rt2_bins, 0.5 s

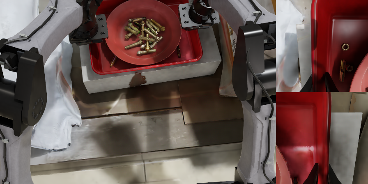R 483 -199 129, 22 3 -98, 8 -100 -1, 13. L 459 97 132, 22 2 -98, 9 -100 0, 17. Camera 1 -13 907, 34 -1 -94, -7 -100 -1

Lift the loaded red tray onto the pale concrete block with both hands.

0 128 129 128 126 127 132 150 128 128 128 128 127 127 156
